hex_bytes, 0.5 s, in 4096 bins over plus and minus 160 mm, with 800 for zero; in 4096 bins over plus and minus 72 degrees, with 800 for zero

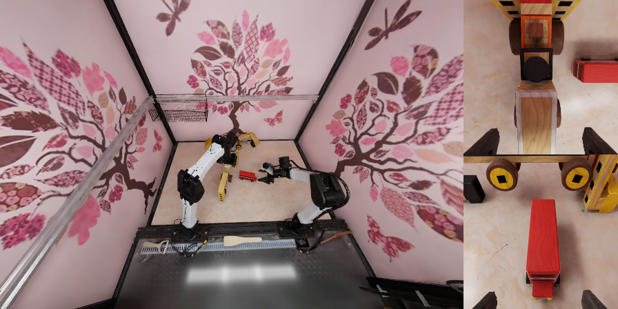R 201 785 469, -84 50 18, 21 0 98, 68. L -22 674 493, 7 97 22, 97 -2 -22, 68. Camera 871, 0 77 64, 100 0 0

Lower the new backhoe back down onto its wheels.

8038057FC80080080040782881D9C5804804800453
